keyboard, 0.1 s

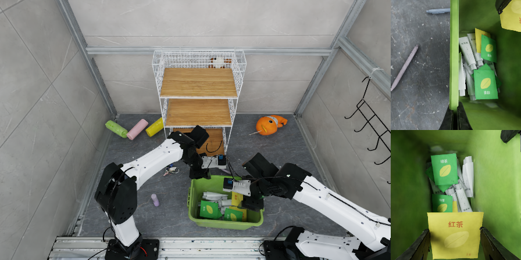R 168 715 274, -38 92 10, 18 -3 98, 61. L 49 727 367, 49 86 -13, -7 -11 -99, 3. Camera 883, 0 76 65, 100 0 0

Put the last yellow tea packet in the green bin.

R> x40 L> x3
